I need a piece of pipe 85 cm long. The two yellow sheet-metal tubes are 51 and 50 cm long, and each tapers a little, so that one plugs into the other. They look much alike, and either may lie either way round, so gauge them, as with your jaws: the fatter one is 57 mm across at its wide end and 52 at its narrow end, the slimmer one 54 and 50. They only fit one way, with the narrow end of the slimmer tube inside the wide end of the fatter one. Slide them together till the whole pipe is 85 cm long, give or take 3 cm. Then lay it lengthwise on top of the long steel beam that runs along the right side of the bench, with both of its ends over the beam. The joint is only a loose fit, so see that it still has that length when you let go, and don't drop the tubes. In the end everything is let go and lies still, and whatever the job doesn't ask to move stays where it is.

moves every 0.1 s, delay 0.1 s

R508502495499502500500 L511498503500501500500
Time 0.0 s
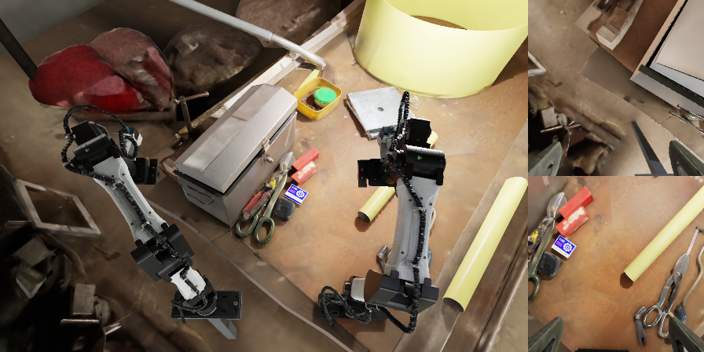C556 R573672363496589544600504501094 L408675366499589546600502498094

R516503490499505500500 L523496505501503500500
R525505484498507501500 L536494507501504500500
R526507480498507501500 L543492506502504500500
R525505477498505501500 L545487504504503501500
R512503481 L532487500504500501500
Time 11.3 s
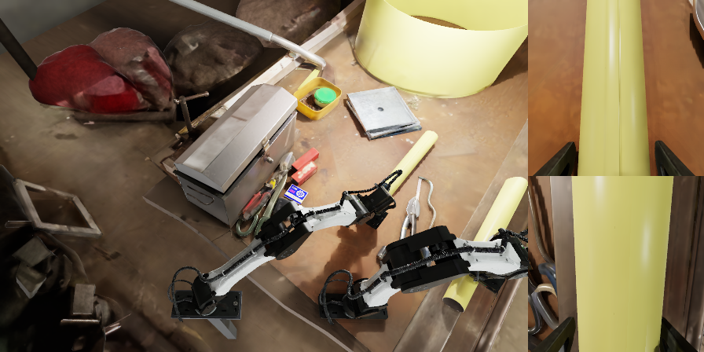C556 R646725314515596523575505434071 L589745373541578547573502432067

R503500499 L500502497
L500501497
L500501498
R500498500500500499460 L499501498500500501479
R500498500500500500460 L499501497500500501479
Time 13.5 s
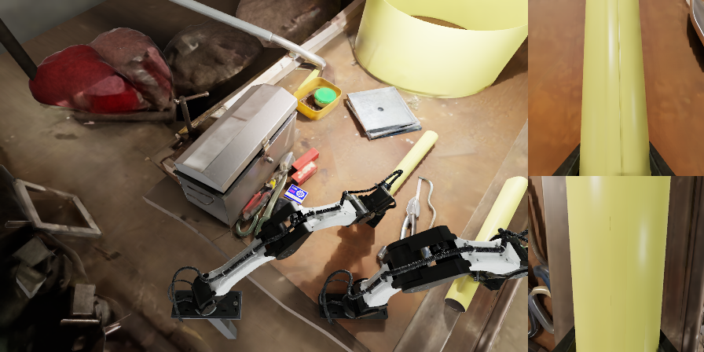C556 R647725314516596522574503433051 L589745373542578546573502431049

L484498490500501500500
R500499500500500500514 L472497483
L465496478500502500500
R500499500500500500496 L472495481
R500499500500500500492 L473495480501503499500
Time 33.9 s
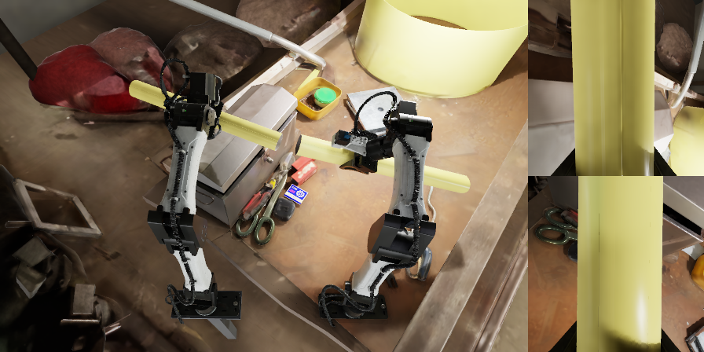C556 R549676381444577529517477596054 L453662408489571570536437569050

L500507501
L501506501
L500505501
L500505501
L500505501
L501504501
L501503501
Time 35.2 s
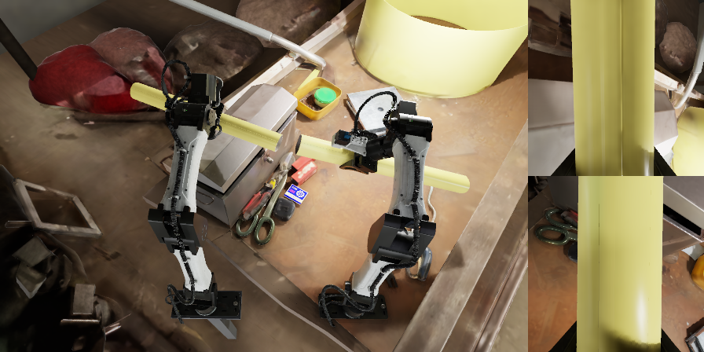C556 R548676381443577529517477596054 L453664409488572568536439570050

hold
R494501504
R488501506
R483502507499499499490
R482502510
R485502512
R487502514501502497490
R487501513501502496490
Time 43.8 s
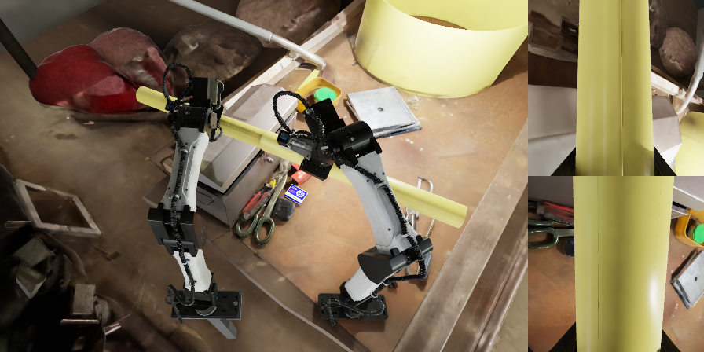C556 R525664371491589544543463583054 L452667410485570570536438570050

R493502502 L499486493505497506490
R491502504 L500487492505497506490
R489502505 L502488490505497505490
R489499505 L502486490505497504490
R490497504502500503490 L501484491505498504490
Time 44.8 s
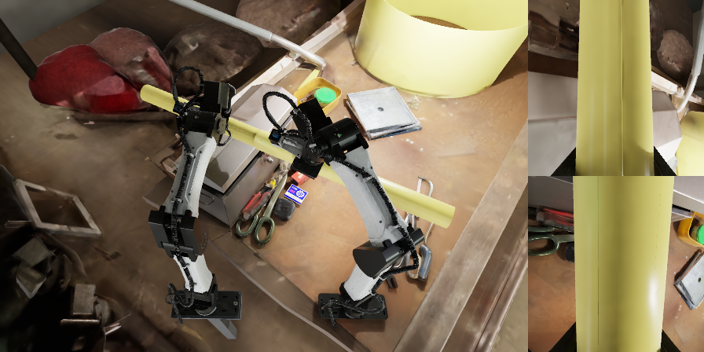C556 R520667374492590543545465582054 L457667408482568571538438569050

R496493500502499502490 L496486492504498502490
R496494500502499502490 L496486493504498502490
R497494499502499502490 L496486493504498502490
R497494499 L497487493504499502490
R498494499 L497488494504499502490
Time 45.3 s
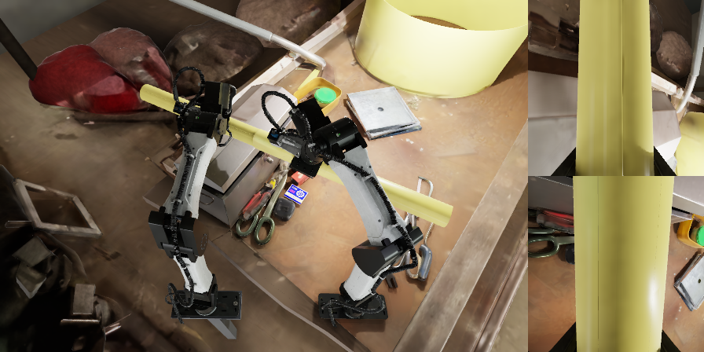C556 R519666374491590543544464582054 L457666407481567572537438569050

R500496499 L497491496503499502490
R502497500 L499495499
R503499500
R504499500
R504499499
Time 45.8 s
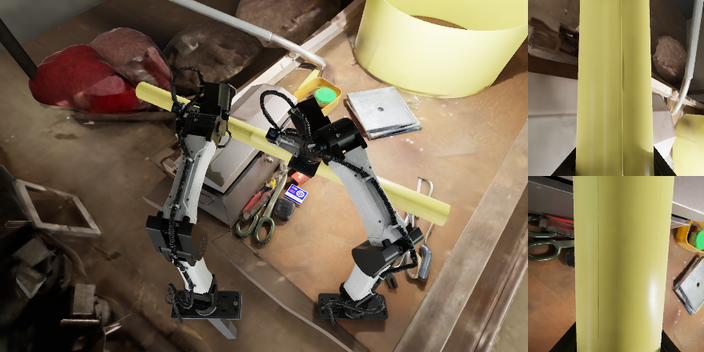C556 R518665374489589544544464582054 L457663406480565573537436567050

R503499499
R503499499
R503499499
R503499499
R503499499
R503499499
R502500499 L498501500
R502500499 L498501500
R502499499 L498501500
R502500499
R502500499
R502500499
R502500499
R499500500 L500501499
R496501502499501501490 L502500498501500500490
R492501504 L506500496502501500490
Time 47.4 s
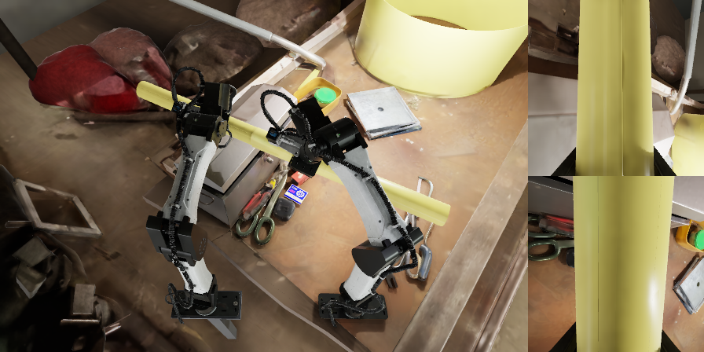C556 R518665374489589544544464582054 L457663406480565574538436567050

R488502506499502503490 L508500495
R483503507498502504490 L511499494503501500490
R478503510498502504490 L512500493503501500490
R479504511499501504490 L509502494
R479504512499501504490 L507502495501501501490
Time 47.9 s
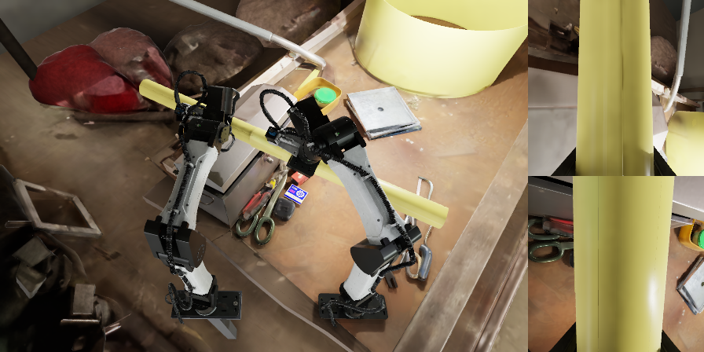C556 R517666374488590543546467582054 L460662405482561577538432563050

R480504511499502503490 L507503496
R478504512499501503490 L508503495501501501490
R478504512499501503490 L509503494
R479504511499501503490 L509504494501501501490
R483504510500501503490 L507504496
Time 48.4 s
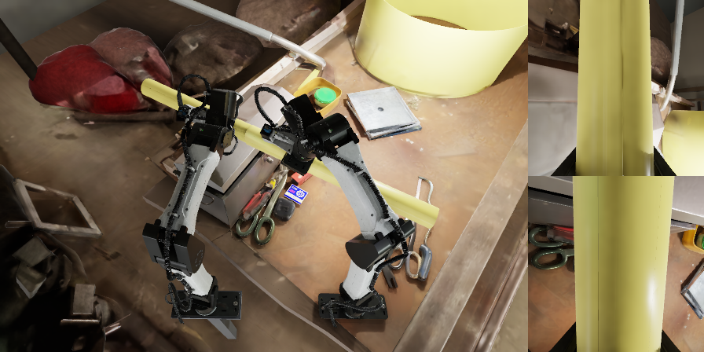C556 R513666376486590541548469582054 L462662404482558580538430560050

R484504509 L506505496
R485504509 L505505496
R485504509 L504505496
R485504509 L503505497
R485504509 L502506497
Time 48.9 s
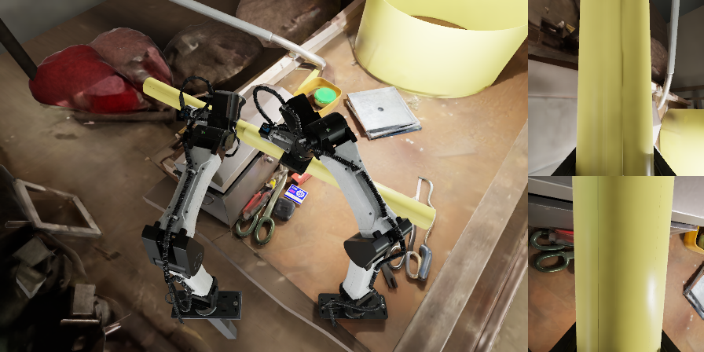C556 R512666376486590541549470582054 L463661403483557581538428558050

R485504509 L502506497
R487503509 L502506497
R492502506 L502504497
R497500503 L502503498
L502502498
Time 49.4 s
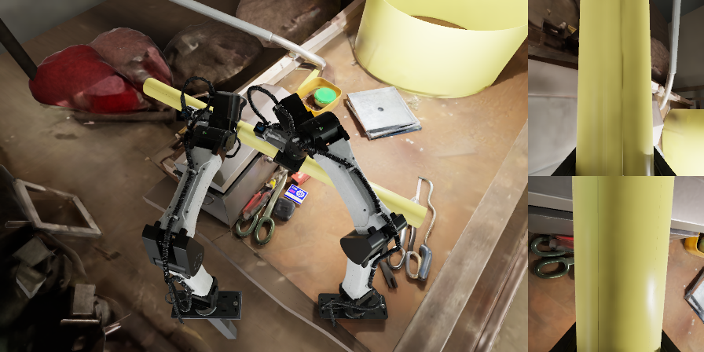C556 R509667378485590541549471582054 L463662403482557580539429559050

L501502499
L501503499
L501502499
L501502499
L501502499
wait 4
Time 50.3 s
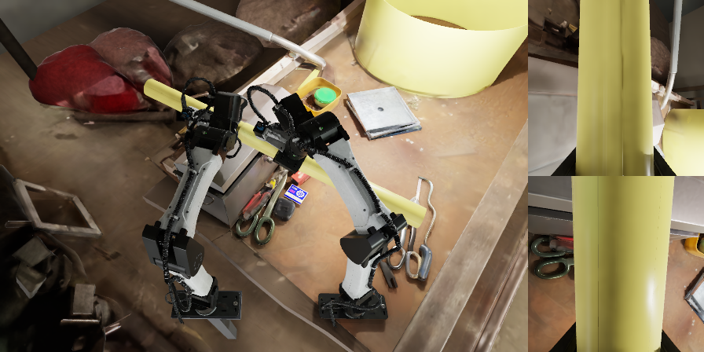C556 R509667378485590541549471582054 L464663403482558580539430559050

L500500500500501500534
L500500500500501500534
L500500500500501500522
R501497502500503502490
R502496503501505503490
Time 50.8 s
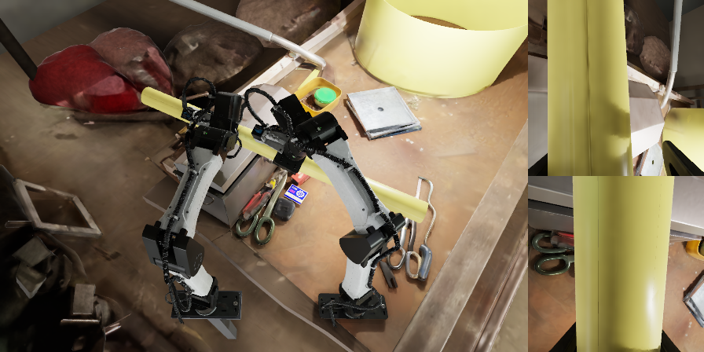C556 R508668377485590540545470584054 L464663402483558580539430559083

R502496503501505503490
R502496503501504503490 L494495496
R502496503501503502490 L491489491
R501496502501502502490 L485478483
R500496502 L478470475
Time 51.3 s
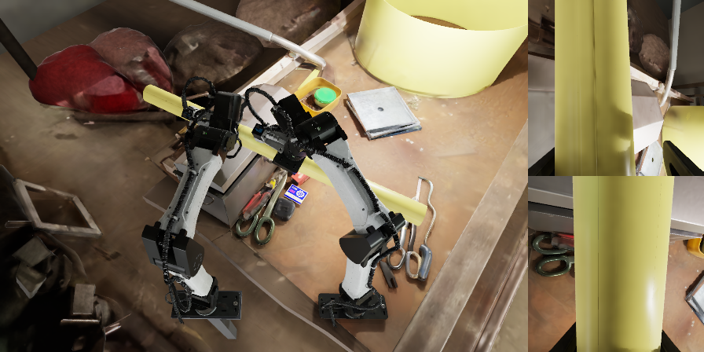C556 R508668377485590540547471583054 L465661402484557580540429558083

R500496502 L478476476
R500497501 L477477473
R501498501 L478481472496499501500
L481491477494499501500
R508499501501502499490 L486500483494499502500
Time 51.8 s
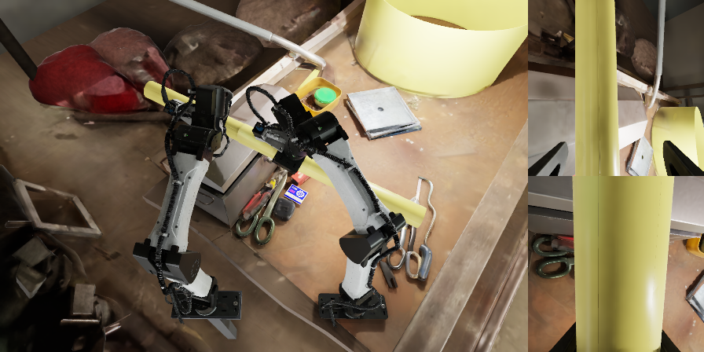C556 R508667378485590541549471583054 L458648395485553583539426555083

R515499501501504499490 L492508489493500502500
R529499500501507498490 L494511493493500501500
R541498498502510497490 L495510495494499501500
R535498495502508497490 L494509497495499501500
R537493492504509497490 L494510497495499501500
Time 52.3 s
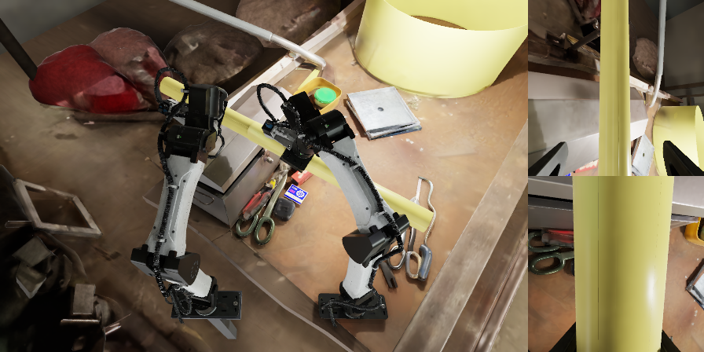C556 R516669380489591540555472579054 L457646392485555582540427556083

R540491492504510497490 L495508498496499501500
R547494491504512496490 L497506499
R539495494504510496490 L500504500
R540497492503510496490 L500503501
R540497492503511496490 L500502502
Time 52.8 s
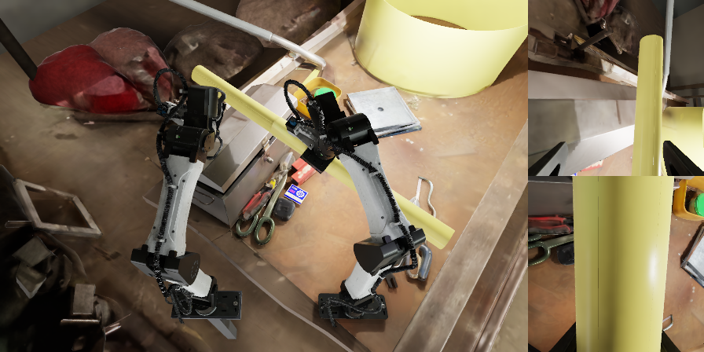C556 R532666378496590543565470570054 L455648391484558580540429559083

R546499490502512496490 L500501502
R536498491502510497490 L500501502
R537498490502510497490 L500501502
R538500488502511497490 L500501502
R544502485501512497490 L500501502
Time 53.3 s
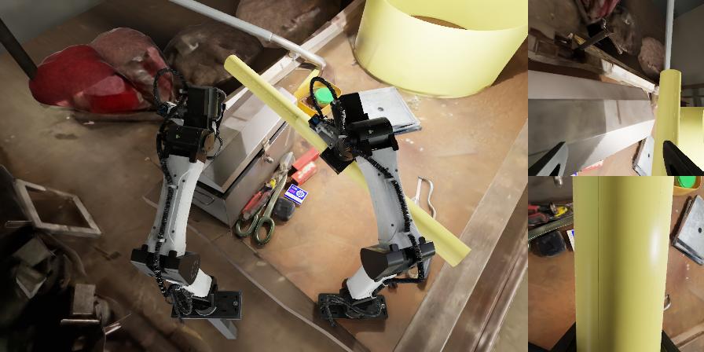C556 R545666377502590544574469560054 L455648391484558580540429559083

R534501488501510497490 L500501502
R533501487501510498490
R533504486500510498490
R539506483499512499490
R544507481499514500490
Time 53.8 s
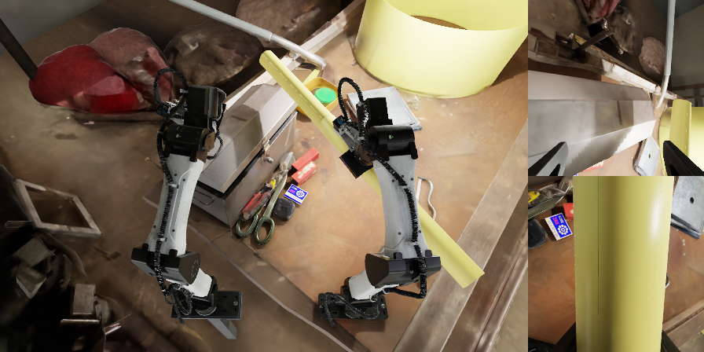C556 R561666373510590543583469546054 L455648391484558580540430559083

R542508480499514500490
R536510480499512501490
R533512481499511502490
R532513481499511503490
R529513483500510503490
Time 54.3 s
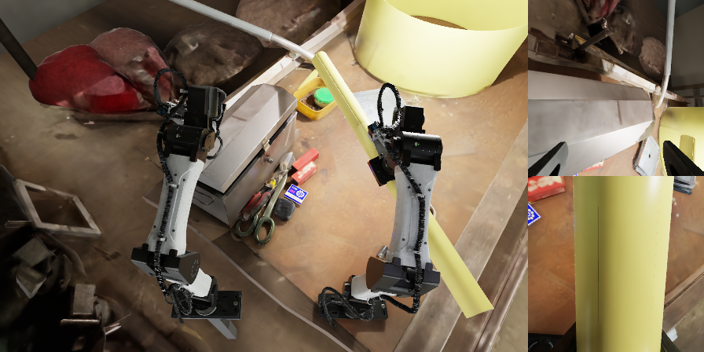C556 R580669365517592536592472526054 L455648391484558580540430559083

R529514484501511503490
R529515483501511503490
R527515484501510503490
R527517484502510503490
R527519483502510504490
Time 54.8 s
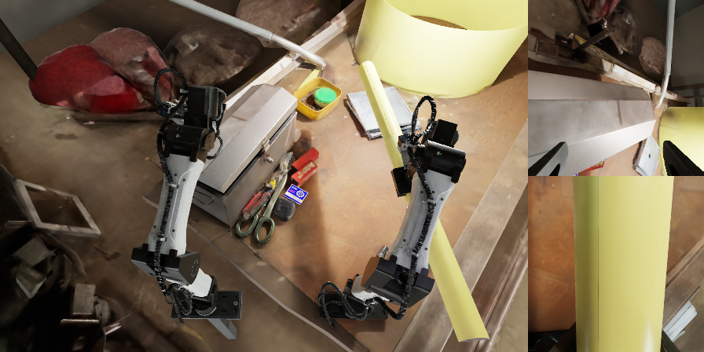C556 R595675357520593530597477505054 L455648391484558580540430559083

R525519484502509504490
R525519483502509504490
R524520483503509504490
R523521483503508504490
R523522482503509504490
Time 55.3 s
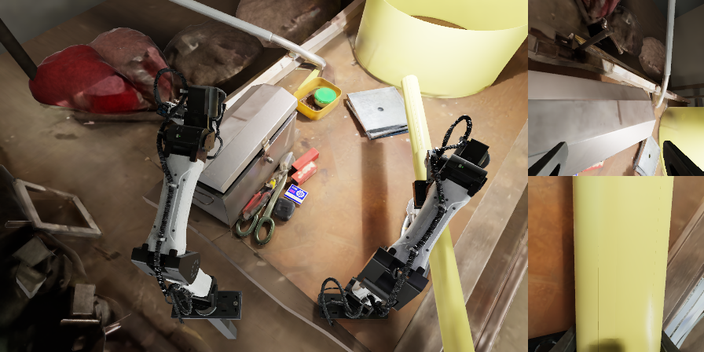C556 R609683348520595525597484485054 L455648391484558580540430559083

R523522483503509504490
R523523483504508504490
R523525483504509505490
R524528483504508505490
R524530484504508506490
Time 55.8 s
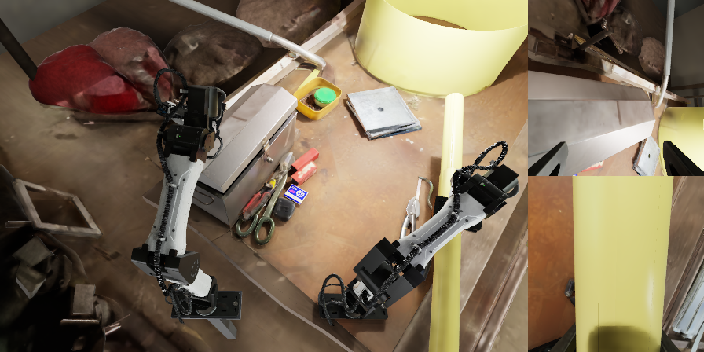C556 R623691336521595523592489462054 L455648391484558580540430559083

R516525492503504505490
R516527492503504505490
R517528489504505505490
R521532485505507506490
R516528488503505505490
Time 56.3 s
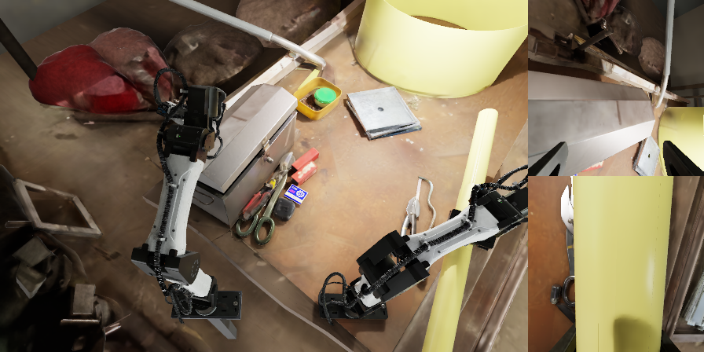C556 R633698328521595524586493449054 L455648391484558580540430559083

R515528489503505505490
R515528488505506505490
R517531485506507506490
R514528487505506505490
R510526491504504505490
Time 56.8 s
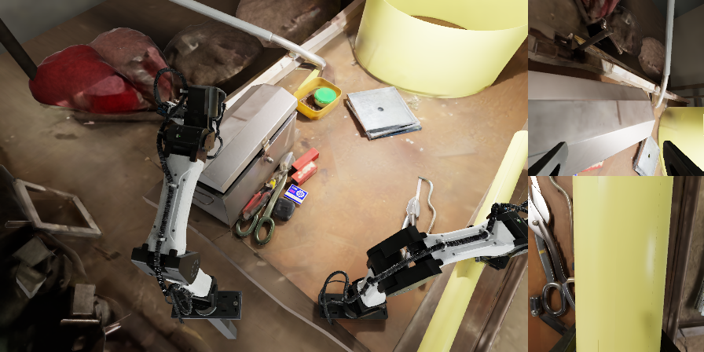C556 R642705319522595523578497438054 L455648391484558580540430559084

R506523495505503505490
R505522497505502505490
R500525499505501505490
R496526502504500505490
R492525506504498505490
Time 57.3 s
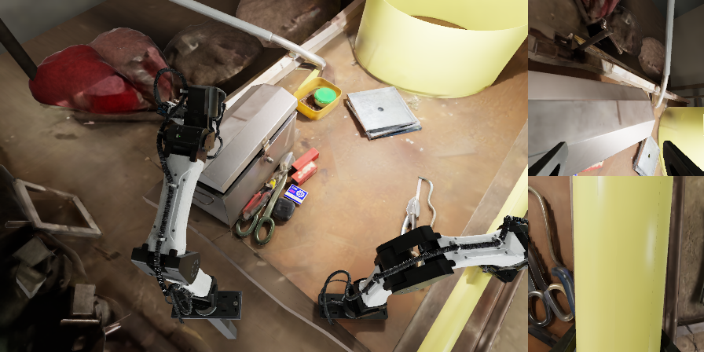C556 R647710314523595523573498432054 L455648391484558580540430559084

R491522508504497505490
R492521508504497504490
R492521507503497504490
R492522507503497504490
R491521507503497504490
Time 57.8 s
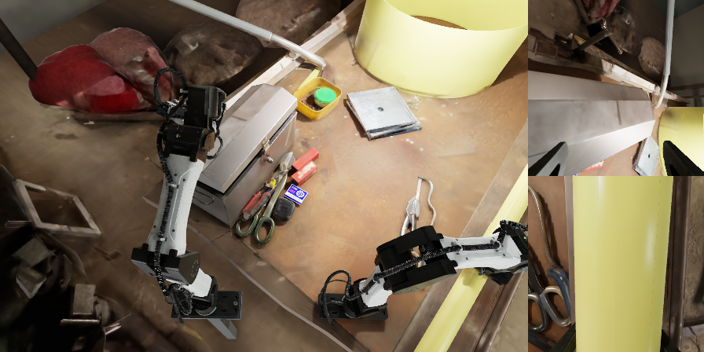C556 R647714315523595523573499432054 L455648391484558580540430559084

R491518507503497504490
R491515507503497504490
R491513507503497504490
R491513507503497505490
R490513506503497505490
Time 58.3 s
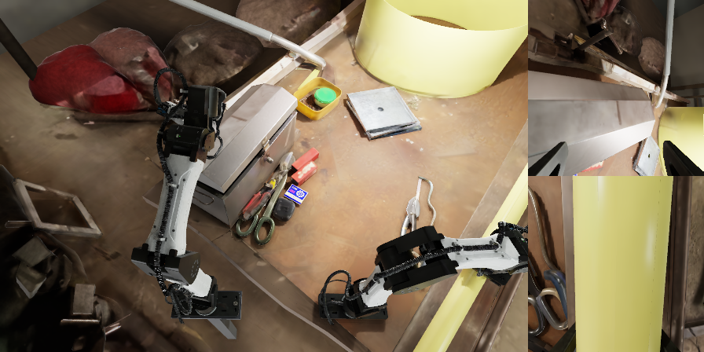C556 R647715315523594523573499432054 L455648391484558580540430559084

R490512505502498505490
R492508504502498503490
R496503503
hold
hold
